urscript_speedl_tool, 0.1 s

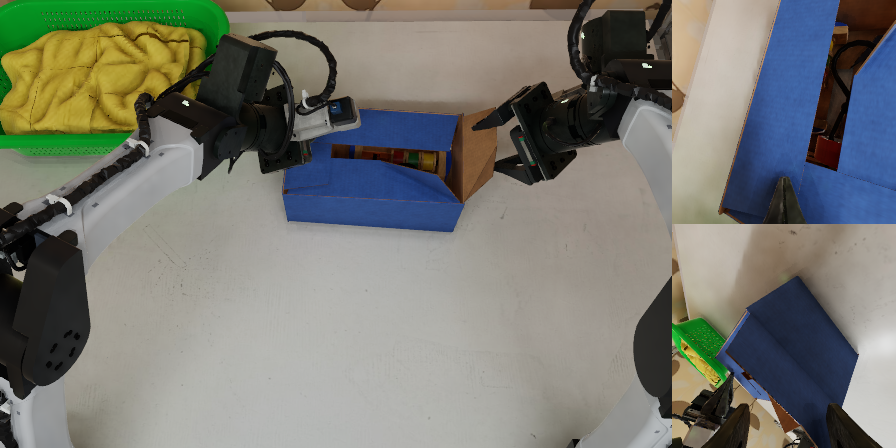R 194 688 407, -56 79 25, 47 55 -68, 55. L -34 725 447, 57 73 38, 16 35 -92, 0. Camera 834, -1 92 40, 100 1 0

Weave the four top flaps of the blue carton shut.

speedl(in_tool([-0.014, 0.014, -0.008, 0.06, -0.06, 0.68]), a=5) # right
rq_move(105) # right
speedl(in_tool([0.000, 0.000, 0.000, 0.00, 0.00, 0.00]), a=5) # left
rq_move(255) # left
